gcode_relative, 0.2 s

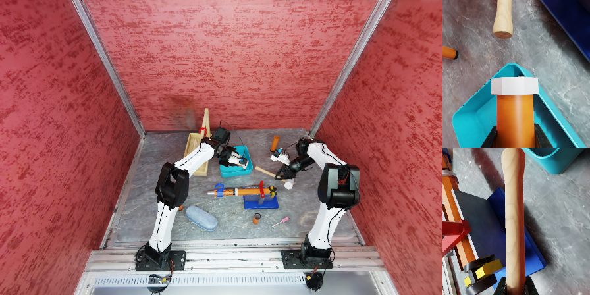R 338 -231 107, -12 65 -75, 75 -43 -50, 15. L 423 -36 120, 11 -64 -76, -78 42 -46, 28. Camera -116 51 888, 64 0 -77, -1 -100 0

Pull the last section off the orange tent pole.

T1 G91 G1 X0.0 Y0.0 Z0.0 A0.0 B0.0 C0.0 S0.0
T2 G91 G1 X0.6 Y-6.1 Z-5.8 A-0.1 B-0.2 C-0.6 S0.0
